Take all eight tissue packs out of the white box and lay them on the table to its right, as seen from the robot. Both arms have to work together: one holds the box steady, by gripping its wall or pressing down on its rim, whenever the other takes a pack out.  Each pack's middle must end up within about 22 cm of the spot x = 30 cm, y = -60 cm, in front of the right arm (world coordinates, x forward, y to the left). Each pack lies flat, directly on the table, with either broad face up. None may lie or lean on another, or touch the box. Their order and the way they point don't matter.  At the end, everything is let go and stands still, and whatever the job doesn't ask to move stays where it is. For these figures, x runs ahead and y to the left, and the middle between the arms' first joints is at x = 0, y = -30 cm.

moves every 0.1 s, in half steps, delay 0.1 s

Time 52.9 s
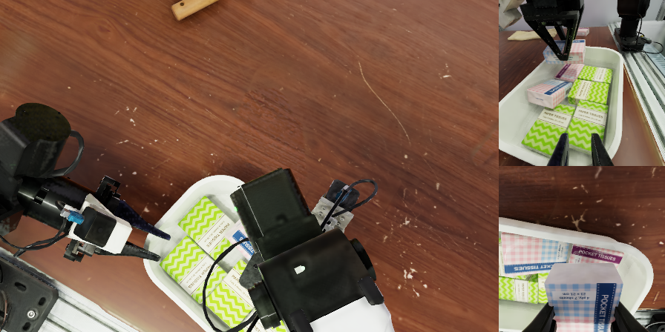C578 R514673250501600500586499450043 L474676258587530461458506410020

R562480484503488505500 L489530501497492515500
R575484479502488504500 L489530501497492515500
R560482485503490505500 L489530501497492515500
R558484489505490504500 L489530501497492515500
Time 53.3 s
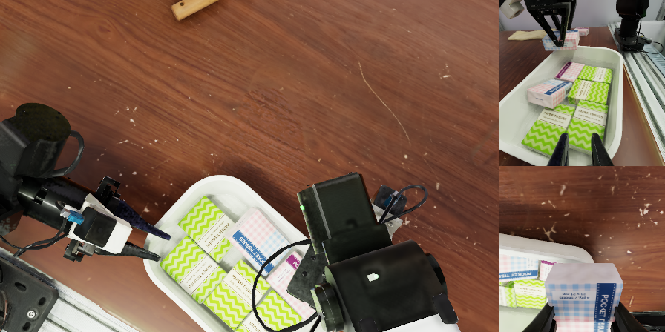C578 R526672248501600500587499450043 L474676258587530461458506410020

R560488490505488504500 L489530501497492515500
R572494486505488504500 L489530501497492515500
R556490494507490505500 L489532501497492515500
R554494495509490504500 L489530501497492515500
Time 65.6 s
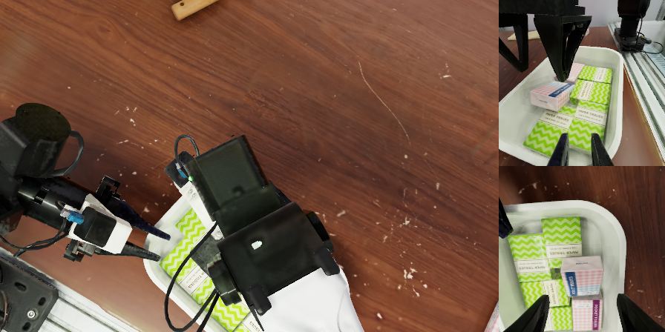C578 R498673264491599514571497570064 L474676258587530461458506410020

R485530510502496504500 L489530501497492515500
R489530504 L489530501497492515500
R490526499 L489530501499492514500
R493530492 L489530501497492515500
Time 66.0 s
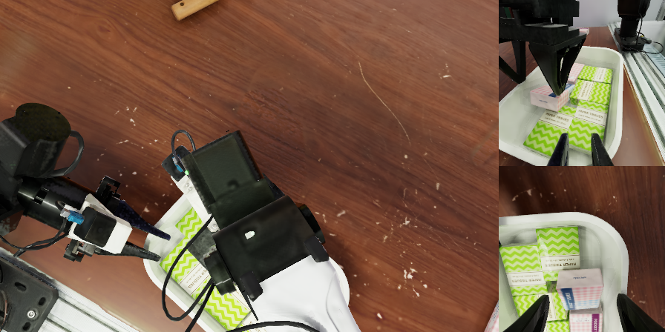C578 R497676266490598515571496570064 L474676258587530461458506410020

R495530491 L489530501497492515500
R495532491 L489530501497492515500
R495532491 L489530501497492515500
R495528491 L489530501497492515500
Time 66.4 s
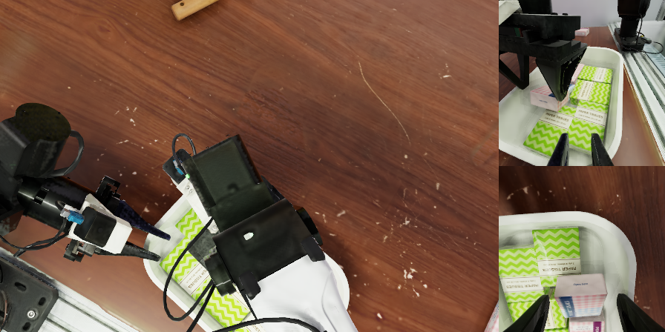C578 R497679266490598515571496571064 L474676258587530461458506410020

R495526491 L489530501497492515500
R497526490 L489530501497492515500
R497524490 L489532501497492515500
R498526488496496500500 L489532501497492515500
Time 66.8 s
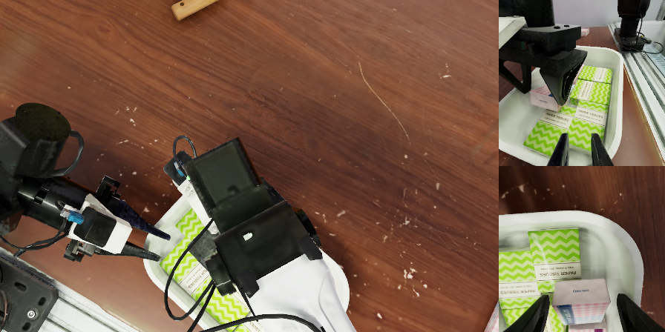C578 R497682266490598515571496571064 L474676258587530461458506410020

R498524488496496500500 L489530501497492515500
R499522489 L489528501499492514500
R500518488 L489530501499492514500
R501516490 L489532501497492515500
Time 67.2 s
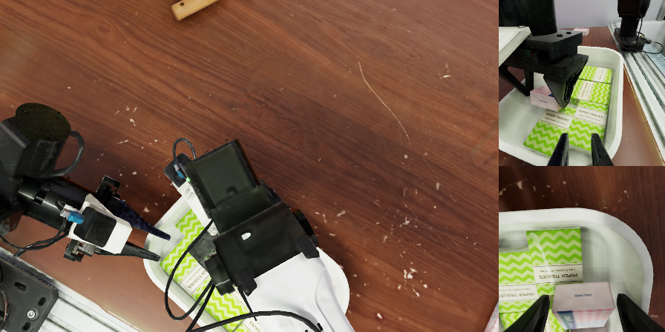C578 R497683266490598514571497571064 L474676258587530461458506410020

R501516490 L489532501498492517500
R500514491 L489530501497492515500
R501514490 L489530501499492514500
R500512491497498499494 L489532501497492515500
R499508494498498501494 L489530501497492515500
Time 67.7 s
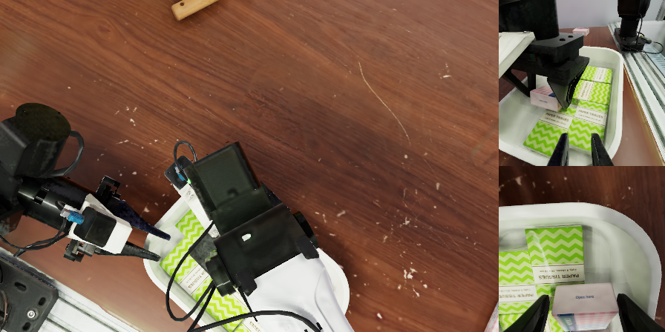C578 R497684265490599514570497571063 L474676258587530461458506410020

R498502496498498501488 L489530501497492515500
R497500499498498501488 L489530501499492514500
R497498499498500501488 L489530501497492515500
R497498499498500501488 L489532501497492515500
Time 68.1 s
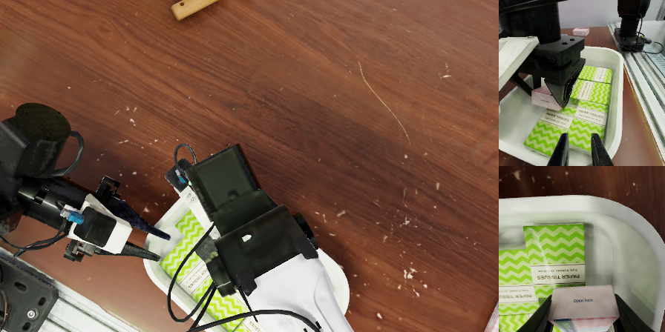C578 R497685264490599513570498572048 L474676258587530461458506410020

R497498499500500500488 L489532501497492515500
R497498499500500500488 L489530501497492515500
R498498501500500500494 L489528501499492514500
R498498501500500500494 L489530501499492514500
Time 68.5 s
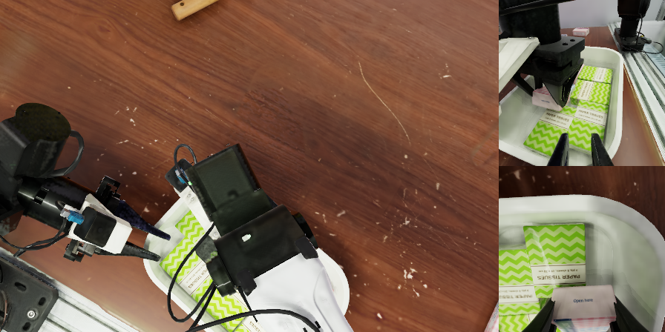C578 R497685264490599513570498572044 L474676258587530461458506410020

R498496501500500500494 L489532501497492515500
R498496501501500502504 L489532501498492517500
R496496502 L489530501497492515500
R498496501 L489530501499492514500
L489532501498492517500
L489530501497492515500
L489532501497492515500
L489532501498492517500
L489530501497492515500
L489530501497492515500
L489532501498492517500
L489532501497492515500
L489532501497492515500
R507486492496500497500 L489532501498492517500
R511472483492498493500 L489530501499492514500
R520438478490494490500 L489530501499492514500
